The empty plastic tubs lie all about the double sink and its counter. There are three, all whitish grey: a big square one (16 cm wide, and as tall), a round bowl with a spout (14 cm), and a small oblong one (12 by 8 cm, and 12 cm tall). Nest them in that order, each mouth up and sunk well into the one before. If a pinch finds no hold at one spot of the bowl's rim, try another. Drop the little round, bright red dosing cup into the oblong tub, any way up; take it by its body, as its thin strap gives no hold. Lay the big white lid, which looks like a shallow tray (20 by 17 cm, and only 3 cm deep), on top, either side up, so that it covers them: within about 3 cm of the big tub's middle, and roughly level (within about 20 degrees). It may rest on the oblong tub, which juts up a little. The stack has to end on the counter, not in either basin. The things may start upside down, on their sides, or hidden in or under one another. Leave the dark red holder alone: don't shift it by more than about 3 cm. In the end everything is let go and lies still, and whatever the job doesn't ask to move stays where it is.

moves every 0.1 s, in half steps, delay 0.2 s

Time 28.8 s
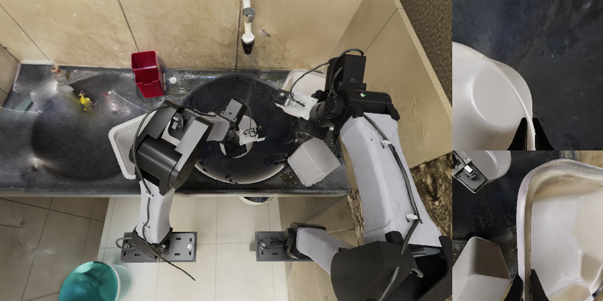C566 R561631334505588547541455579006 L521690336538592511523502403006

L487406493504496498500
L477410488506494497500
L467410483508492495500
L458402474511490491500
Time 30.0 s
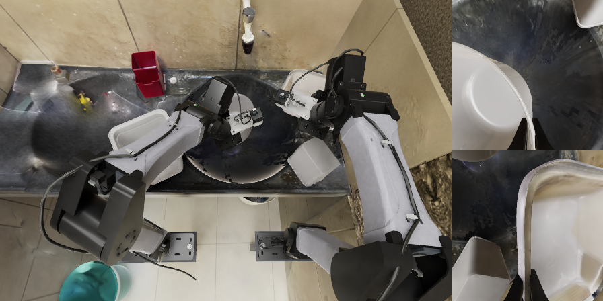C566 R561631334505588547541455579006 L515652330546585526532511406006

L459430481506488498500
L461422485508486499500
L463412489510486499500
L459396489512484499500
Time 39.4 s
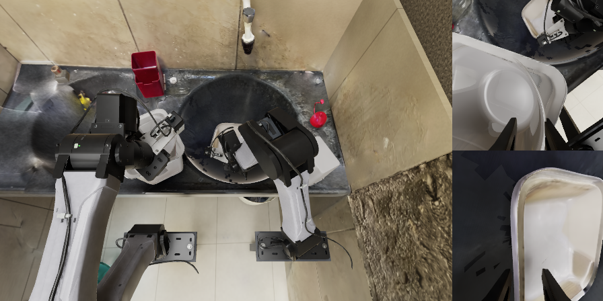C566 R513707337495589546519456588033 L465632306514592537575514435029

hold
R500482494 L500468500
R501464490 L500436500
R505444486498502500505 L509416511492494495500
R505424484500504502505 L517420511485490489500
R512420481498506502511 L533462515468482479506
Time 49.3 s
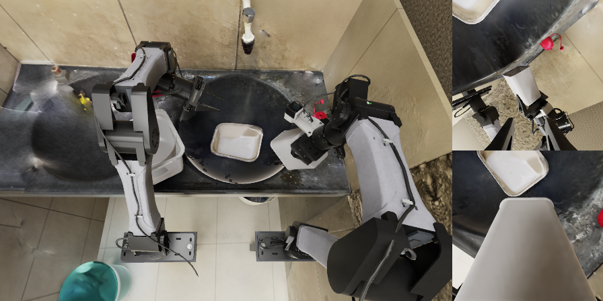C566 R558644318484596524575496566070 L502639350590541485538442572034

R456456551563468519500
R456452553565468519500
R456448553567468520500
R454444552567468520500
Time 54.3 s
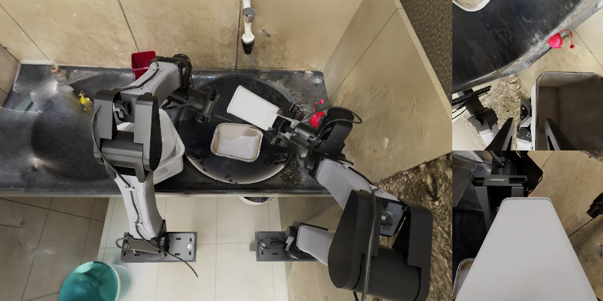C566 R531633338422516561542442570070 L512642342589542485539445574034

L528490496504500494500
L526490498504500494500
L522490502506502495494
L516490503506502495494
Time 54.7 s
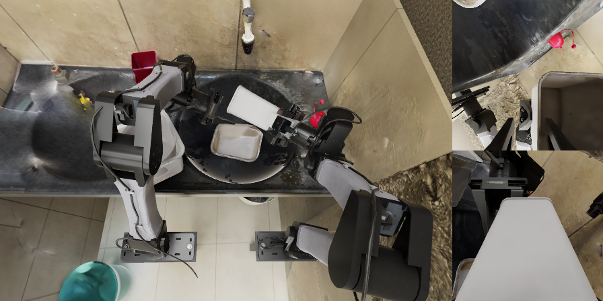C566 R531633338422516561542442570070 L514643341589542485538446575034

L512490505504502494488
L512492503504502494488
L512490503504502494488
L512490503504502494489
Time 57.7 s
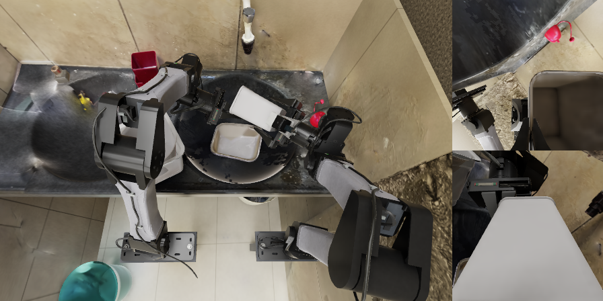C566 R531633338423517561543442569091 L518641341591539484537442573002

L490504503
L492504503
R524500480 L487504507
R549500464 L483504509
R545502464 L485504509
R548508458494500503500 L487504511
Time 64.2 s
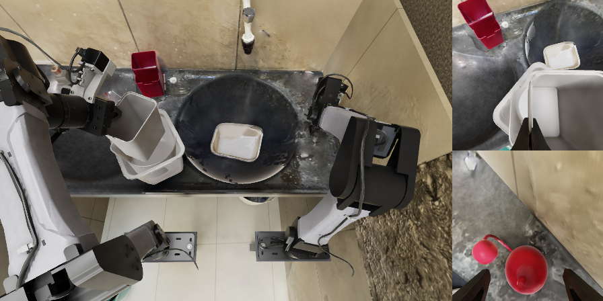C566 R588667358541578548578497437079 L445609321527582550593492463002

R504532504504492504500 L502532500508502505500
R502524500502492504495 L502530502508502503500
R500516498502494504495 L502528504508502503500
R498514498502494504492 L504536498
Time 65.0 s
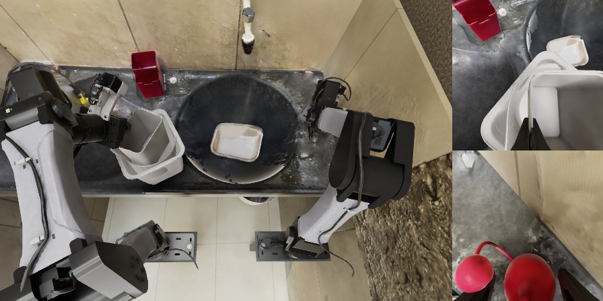C566 R589670360541577549578498438067 L445624322527582551593492463002

R498504502500496500492 L508520495
R500500502500498500492 L506518495
R502500500500500500492 L506518495
R502500500500502500492 L508514495
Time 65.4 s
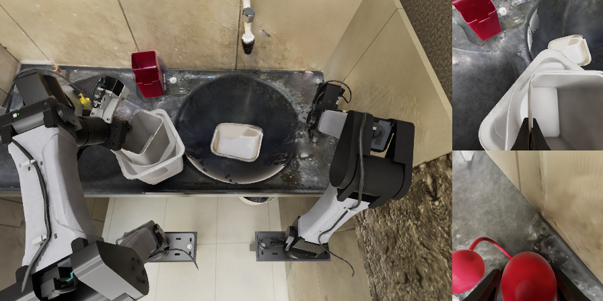C566 R589672360539577550580499440056 L444627322527582551593493463002

R500500498500502500492 L508508495502502500520
R500500498500500500492 L506504495502502500520
R500500500500500500495 L508502495502502500513
R500500500500500500495 L509504491
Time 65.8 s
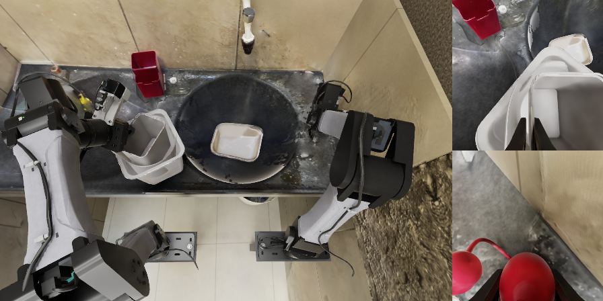C566 R589672360539577551580499440050 L444628322527581552593494463015

R500500500500500500506 L511506491
L509506491
L506506495
L502504496
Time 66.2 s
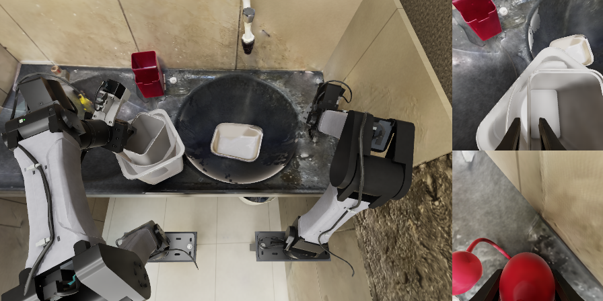C566 R589672360539577551580499440050 L445628322526581553593494463021

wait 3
R500452500 L502472498
R498402500 L502446498
R465380491500484500500 L486422499500496500500
R433362488504470498500 L470410498500492500500
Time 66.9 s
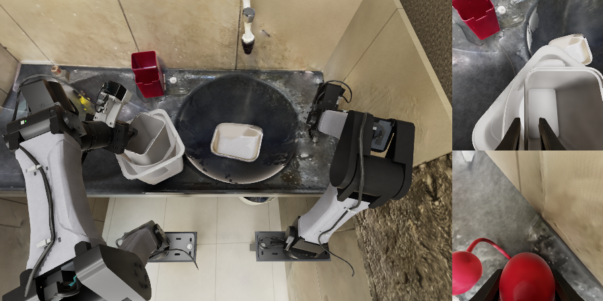C566 R589671359538578550580499440050 L445628322527581552592494462021

R411390479504460498500 L445442489496486498500
R398428476498454500500 L425474482494480496500
R404460468492458501500 L423494482492480495500
R409472462490458501500 L423492486496480498500
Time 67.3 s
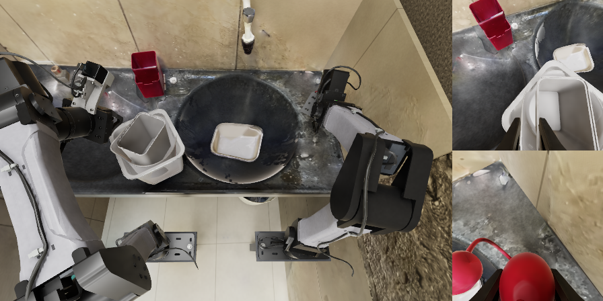C566 R582653359533575558586500450050 L439615322522579558594498467021

R409466462492458501500 L420484491500480500500
R413460465496460500500 L420482491502480500500
R410456467498458500500 L416482493502480500500
R409458464498458500500 L414484495500480498500
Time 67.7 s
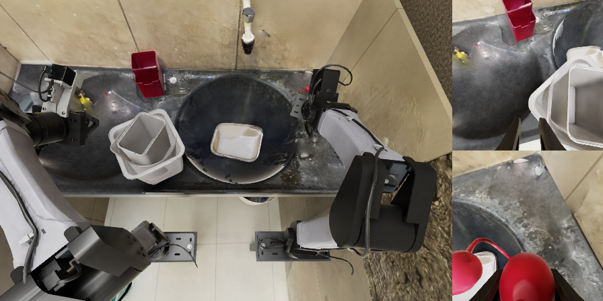C566 R569649356521577561595500468050 L426614319514579560598498479021

R413460463496458500500 L416484495500480498500
R411460461496458500500 L414484493502480498500
R411458461496458500500 L414486493502480498500
R415456463498460502500 L416484493502480500500
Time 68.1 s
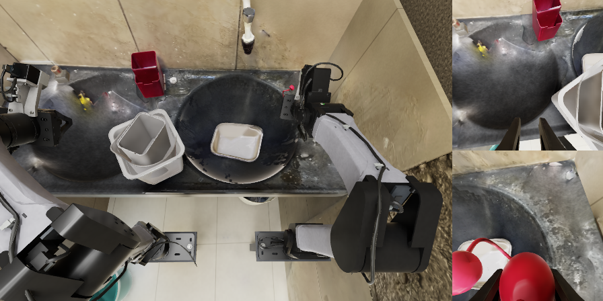C566 R556644353509577564599499487050 L412612318506578562600499491021

R413450465500458502500 L442490497502486498500
R412442467502458502500 L470494502500492498500
R414438471504460502500 L486494503
R412432473506458502500 L488494505
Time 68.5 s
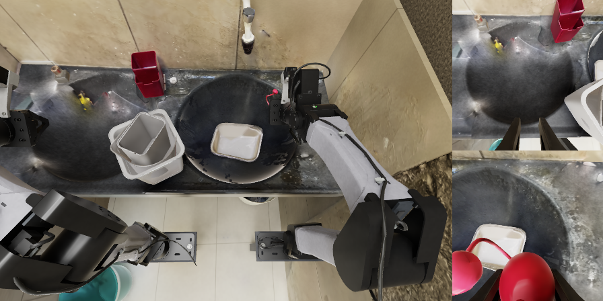C566 R544642348497579562600499506050 L402610317500577563600500500021

R412432471506458502500 L488494505
R416434471504460502500 L488496505
R414434469504458502500 L490498503
R412434467504458502500 L496502500
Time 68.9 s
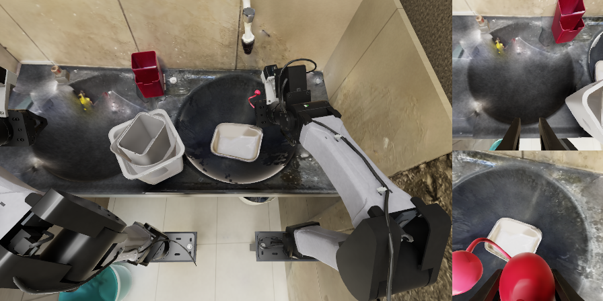C566 R531637345485579560597499526050 L401610317499577564600501500021

R418440467504460502500
R415444463502458502500
R415446463502458502500
R417450465500460502500
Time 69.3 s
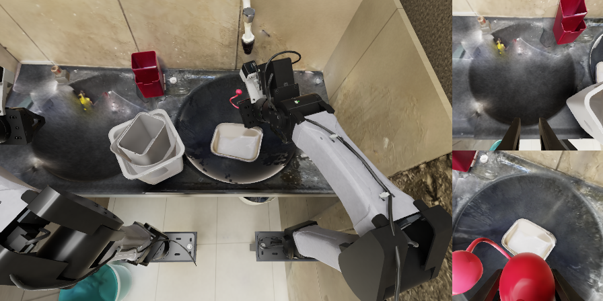C566 R519631342473578557590499544050 L400609318499577564600500501021

R415458465498458502500
R415462463498456502500
R419464463498458502500
R417462461498458502500
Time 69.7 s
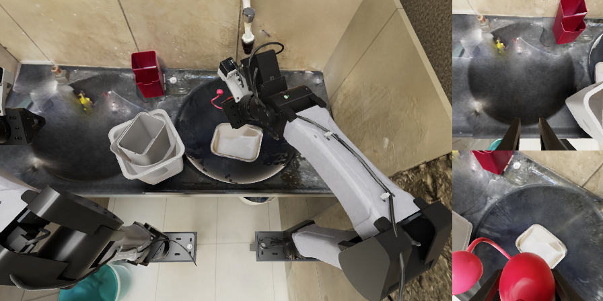C566 R507626338462577551580499560050 L400610317500577563600499502021

R413460461498458502500
R417464461498458502500
R415466459498458502500
R415468459498456502500
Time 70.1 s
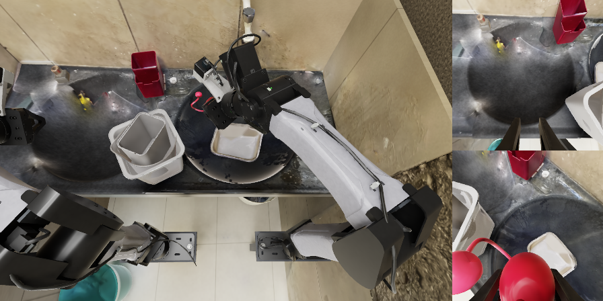C566 R494622335453577543567499574050 L400610317500577563600499502021

R419468459498458502500
R417468457498458502500
R415470455496456502500
R419470455496458502500
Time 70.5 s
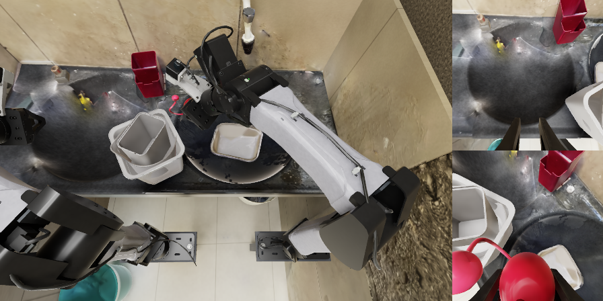C566 R481620332446577533551499586050 L400610317500577563600499502021

R417474455496456502500
R422478451496458502500
R424478454496458502500
R447482458496468502500
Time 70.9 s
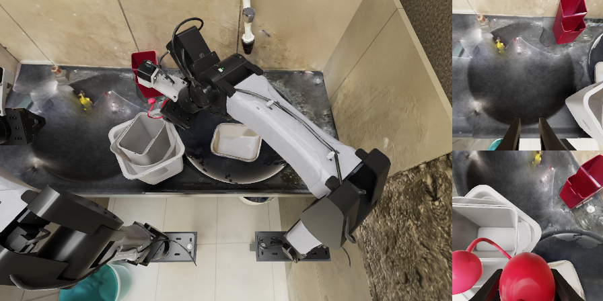C566 R468617329441577522534499594050 L400610317500577563600499502021

R457482460496472500500
R463484463496476500500
R459480465496476502500
R465486463496476502500
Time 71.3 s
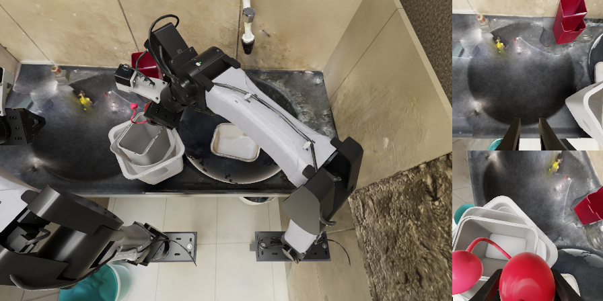C566 R460617326438578514521499598050 L400610317500577563600499502021

R473486466494480502500
R477486466494482502500
R477484468496484502500
R477484466496484502500
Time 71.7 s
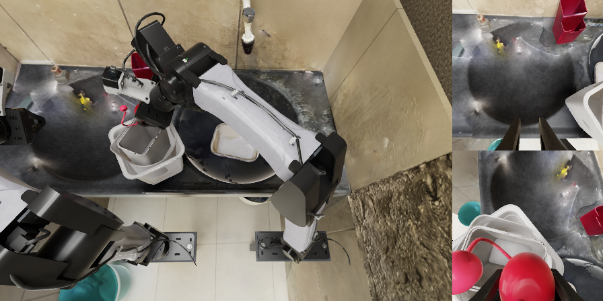C566 R455617325437577509513499599050 L400610317500577563600499502021

R477484468496484500500
R480486470494484500500
R488488473494488500500
R494490471494490500500
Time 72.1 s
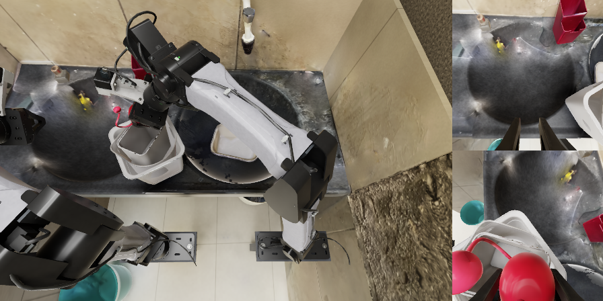C566 R451616324437577507509498600050 L400610317500577563600499502021

R496488472494492502500
R496486472494492502500
R496488472494492502500
R496488478496492502500
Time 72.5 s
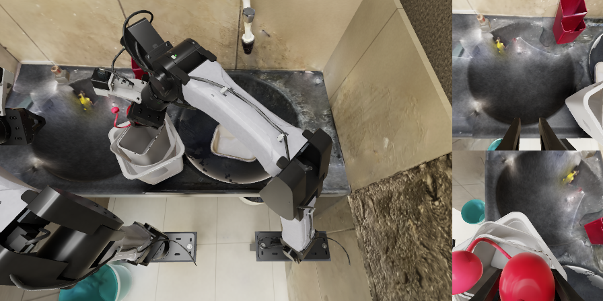C566 R451616324437578506507499600050 L400610317500577563600499502021

R497490486
R501494492
hold
hold
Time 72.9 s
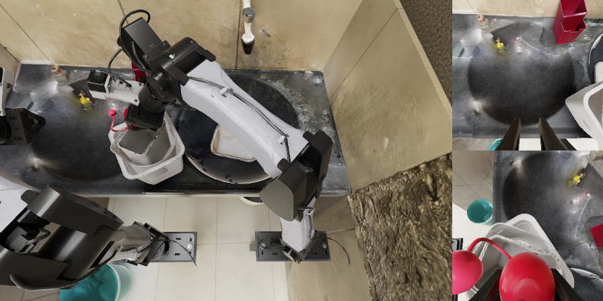C566 R450615321437577502504501600050 L400610317500577563600499502021

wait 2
R502516500500498500500
R504532500500494500500
R504532500
R504528504502494502500
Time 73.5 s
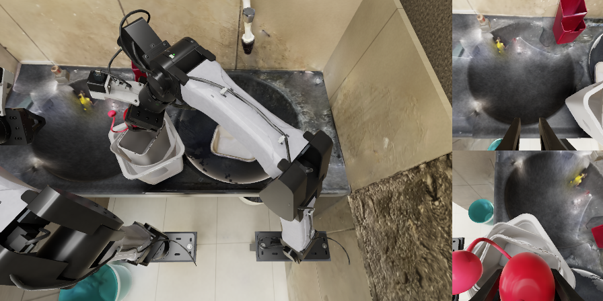C566 R450616320437578500503502600050 L400610317500577563600499502021

R499516508505494506500
R500518506505494506500
R501508508505496506500
R501502510507498509500
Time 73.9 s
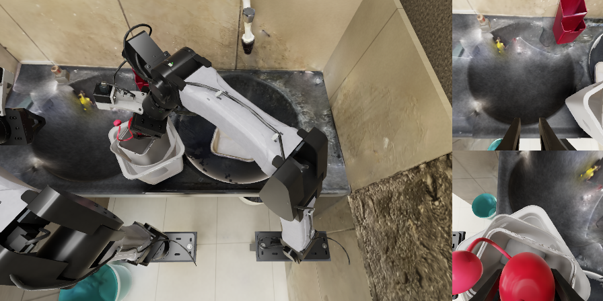C566 R451622318439579496499504600050 L400610317500577563600499502021

R501498510507498509500
R505502510507498507500
R505498510507498509500
R507498511507498509500
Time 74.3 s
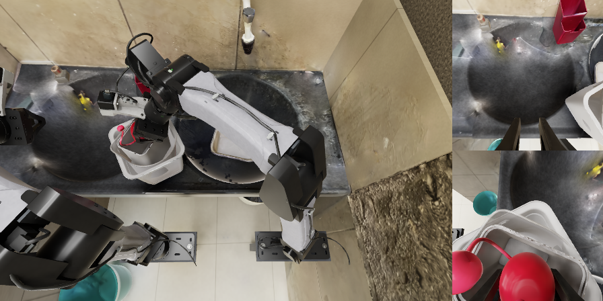C566 R451626318440580494496505600050 L400610317500577563600499502021

R507494511505498508500
R509486513507500507514
R509486513507502507514
R509486511506502504509
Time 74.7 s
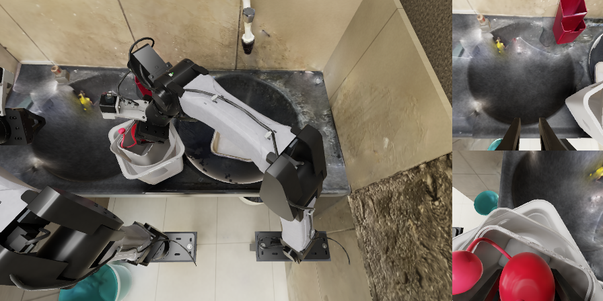C566 R450628318439579492493504600052 L400610317500577563600499502021

R511488509504504504500
R511488509504504504500
R511488507504504502500
R507490507
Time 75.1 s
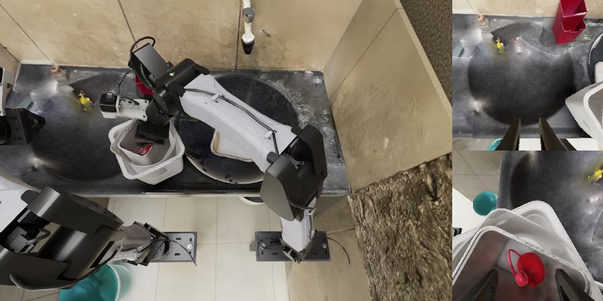C566 R450628318438578493493503600062 L400610317500577563600499502021

R504492504
hold
hold
hold
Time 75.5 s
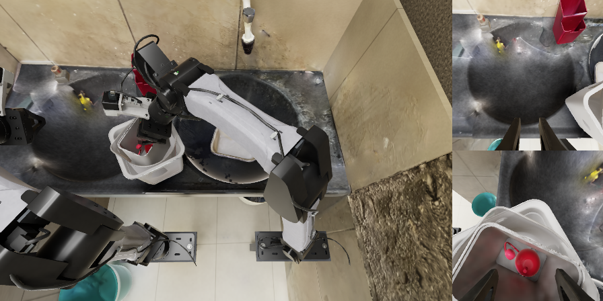C566 R452627319437578494494503600062 L400610317500577563600499502021

hold
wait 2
R500472502
R500442502
R525426508504504496495
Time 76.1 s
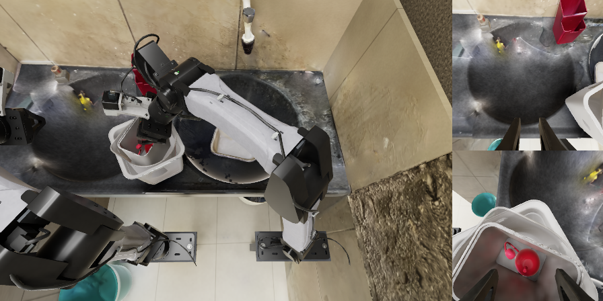C566 R452626319437578495494502600062 L400610317500577563600499502021

R551438512505506490495
R583496511500510478492
R597522514502510476492
R600532510506508478492
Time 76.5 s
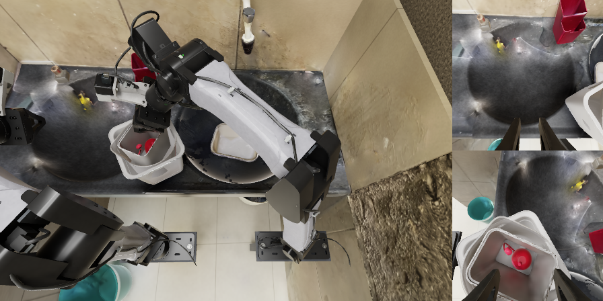C566 R454615322436577500497497600057 L400610317500577563600499502021

R570530504503504482492
R562540505505504484492
R559550509507504485492
R571564514507506483492
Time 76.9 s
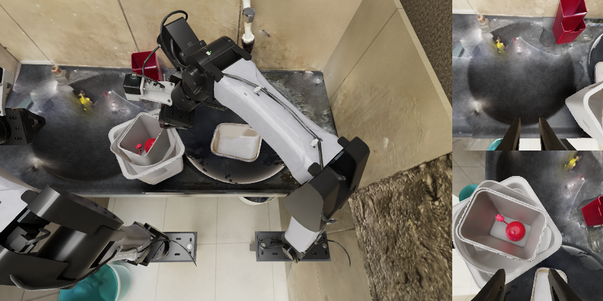C566 R468617324442581506502495600045 L400610317500577563600499502021

R549538520511504491493
R542538522513504493500
R542546522515502493500
R553562520513504491500
